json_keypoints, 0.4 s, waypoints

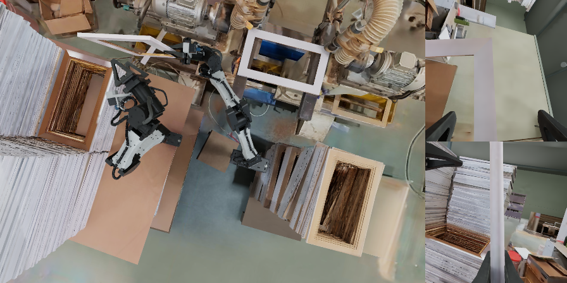R 333 262 404, -29 89 36, 95 21 23, 12. L 186 340 573, 61 78 14, -28 4 96, 93. Camera 5 10 1349, 3 -2 -100, 28 -96 3
{"right": {"points": [366.9, 155.5, 360.5, 317.6, 258.7, 400.0, 347.7, 265.4, 407.5]}, "left": {"points": [112.5, 246.1, 556.0, 169.9, 342.0, 627.5, 201.9, 337.0, 519.0]}}

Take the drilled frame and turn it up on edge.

{"right": {"points": [364.0, 153.6, 369.2, 320.7, 257.0, 413.2, 339.6, 260.8, 418.5]}, "left": {"points": [115.4, 244.3, 556.7, 175.3, 336.1, 631.8, 208.6, 332.7, 522.8]}}
